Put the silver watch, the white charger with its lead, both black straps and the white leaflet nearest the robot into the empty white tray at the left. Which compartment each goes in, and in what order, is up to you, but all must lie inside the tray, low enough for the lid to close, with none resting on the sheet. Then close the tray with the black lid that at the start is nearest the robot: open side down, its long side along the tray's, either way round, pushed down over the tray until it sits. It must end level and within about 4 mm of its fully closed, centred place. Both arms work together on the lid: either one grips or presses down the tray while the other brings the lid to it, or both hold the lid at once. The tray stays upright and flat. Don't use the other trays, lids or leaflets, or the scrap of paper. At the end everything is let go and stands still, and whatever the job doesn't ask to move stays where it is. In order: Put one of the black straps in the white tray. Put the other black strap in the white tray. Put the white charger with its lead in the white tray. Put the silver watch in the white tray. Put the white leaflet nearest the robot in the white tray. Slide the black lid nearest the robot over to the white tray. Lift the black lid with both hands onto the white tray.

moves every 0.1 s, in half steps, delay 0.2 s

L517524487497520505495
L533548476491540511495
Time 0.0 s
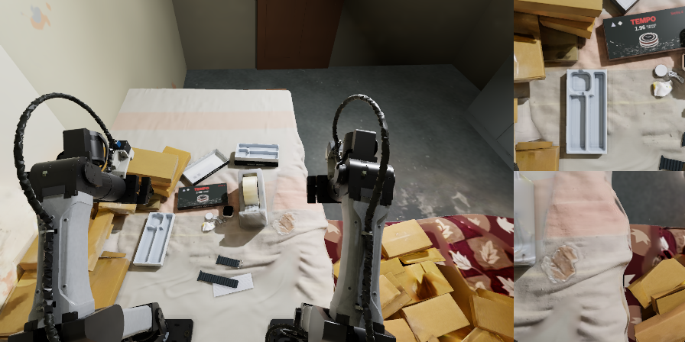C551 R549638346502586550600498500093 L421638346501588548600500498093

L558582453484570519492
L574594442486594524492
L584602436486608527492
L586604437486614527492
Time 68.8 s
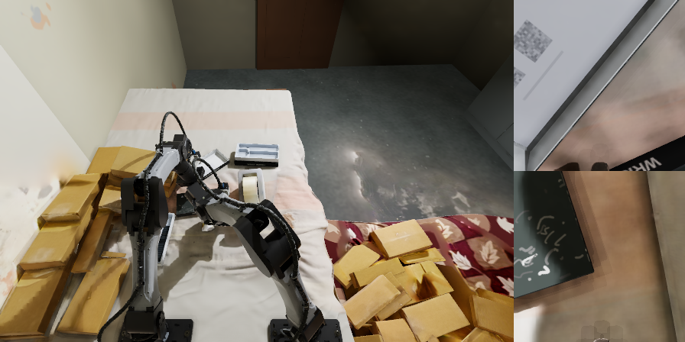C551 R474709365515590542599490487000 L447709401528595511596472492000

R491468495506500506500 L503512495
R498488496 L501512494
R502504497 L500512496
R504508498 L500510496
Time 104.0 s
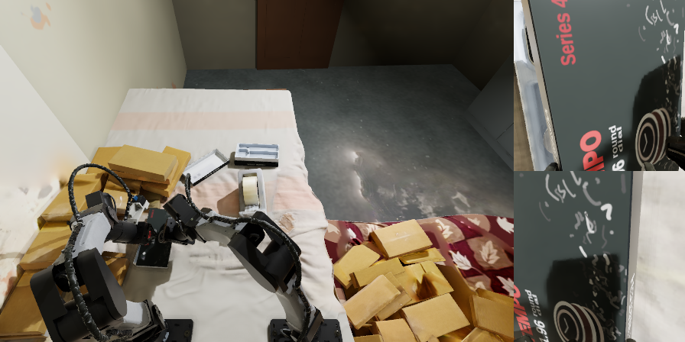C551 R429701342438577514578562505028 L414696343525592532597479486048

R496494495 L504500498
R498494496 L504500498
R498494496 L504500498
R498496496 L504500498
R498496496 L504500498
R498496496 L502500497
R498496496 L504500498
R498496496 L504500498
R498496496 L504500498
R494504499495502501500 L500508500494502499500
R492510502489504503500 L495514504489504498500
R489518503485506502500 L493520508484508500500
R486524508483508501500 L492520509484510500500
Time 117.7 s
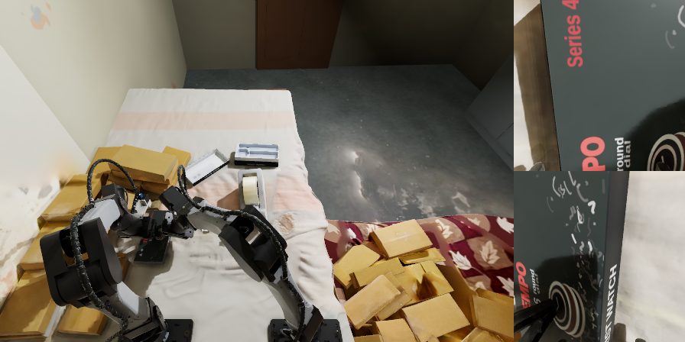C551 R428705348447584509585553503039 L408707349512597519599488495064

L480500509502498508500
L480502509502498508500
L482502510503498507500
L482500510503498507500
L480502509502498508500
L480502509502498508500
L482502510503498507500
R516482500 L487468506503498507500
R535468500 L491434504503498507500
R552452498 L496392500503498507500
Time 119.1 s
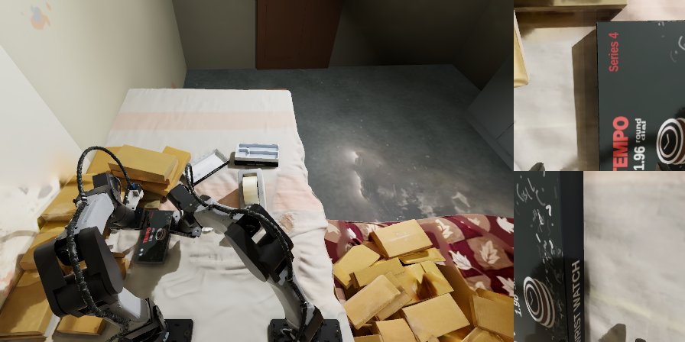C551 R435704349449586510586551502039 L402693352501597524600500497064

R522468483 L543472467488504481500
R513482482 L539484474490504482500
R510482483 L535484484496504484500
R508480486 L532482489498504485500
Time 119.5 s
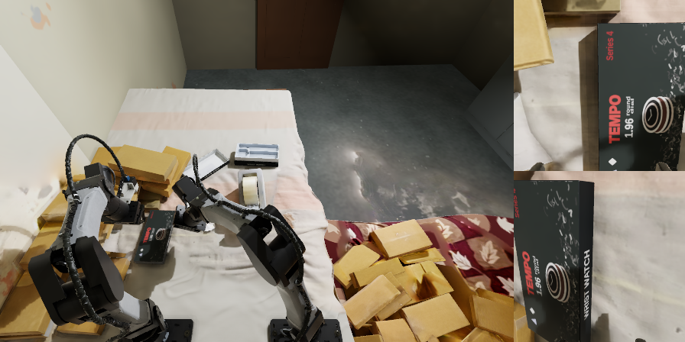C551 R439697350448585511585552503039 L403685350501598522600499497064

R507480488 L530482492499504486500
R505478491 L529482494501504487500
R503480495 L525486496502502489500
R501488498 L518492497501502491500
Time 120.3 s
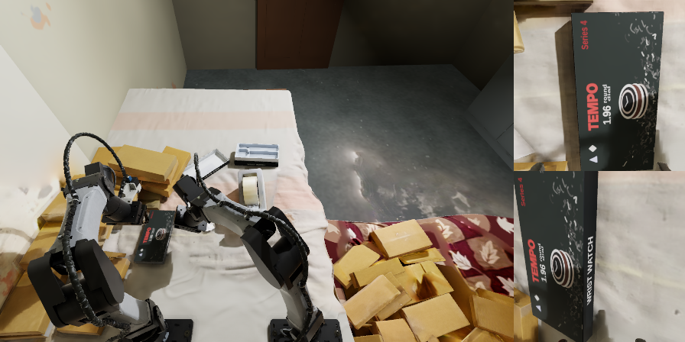C551 R440694348447584509585553503039 L407682349508598520600493496064

R499504502 L497504501
R499504502
hold
hold
hold
R499504502
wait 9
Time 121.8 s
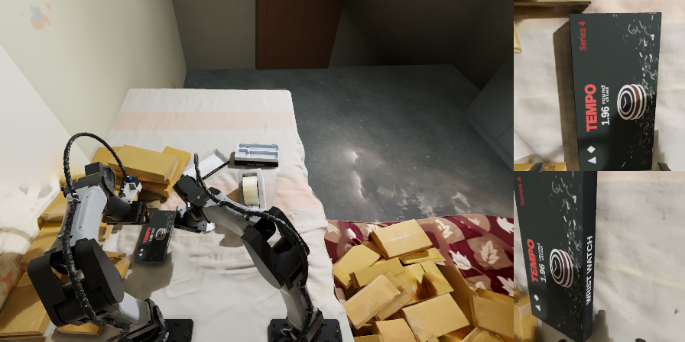C551 R440694348447584509585553503039 L407683349509598520600492496064

hold
hold
hold
hold
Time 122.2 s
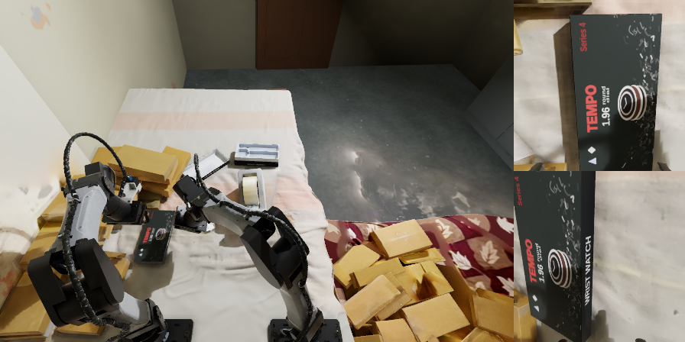C551 R440694348447585509585553503039 L407683349508598521600492496064

done
